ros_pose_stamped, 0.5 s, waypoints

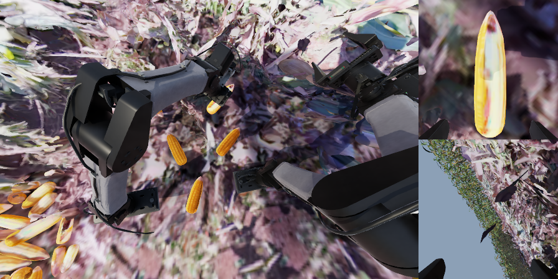R 316 -435 433, 97 12 -20, -23 43 -87, 80. L 369 -145 209, 30 -35 -89, -76 -65 0, 75. Camera 48 -14 715, 24 -11 -96, -18 -98 7
right_pose: {position: {x: 0.3162, y: -0.4347, z: 0.4332}, orientation: {x: -0.443, y: 0.635, z: -0.297, w: 0.558}}
right_gripper: {position: 0.0802}
left_pose: {position: {x: 0.3692, y: -0.1449, z: 0.2088}, orientation: {x: 0.882, y: -0.408, z: 0.215, w: 0.101}}
left_gripper: {position: 0.0754}

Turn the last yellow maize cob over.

right_pose: {position: {x: 0.3162, y: -0.4347, z: 0.4331}, orientation: {x: -0.443, y: 0.636, z: -0.296, w: 0.558}}
right_gripper: {position: 0.0809}
left_pose: {position: {x: 0.4080, y: -0.1902, z: 0.1232}, orientation: {x: 0.883, y: -0.410, z: 0.207, w: 0.097}}
left_gripper: {position: 0.0763}
